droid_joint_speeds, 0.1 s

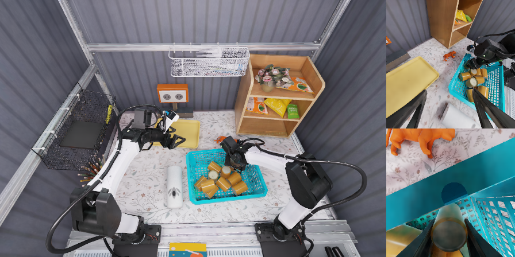R joints 33 99 60 -38 17 51, 311 -154 45, 34 -11 -94, -32 -95 0, 50. L joints -10 82 72 -36 44 22, 345 126 260, 38 -76 -53, -82 -55 19, 79. Camera -123 60 873, 63 0 -77, -2 -100 -1

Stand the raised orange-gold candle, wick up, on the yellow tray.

[0.01, -0.03, 0.02, -0.05, 0.00, 0.02, 0.92, -0.03, 0.15, 0.19, -0.03, 0.11, -0.41, 0.13]
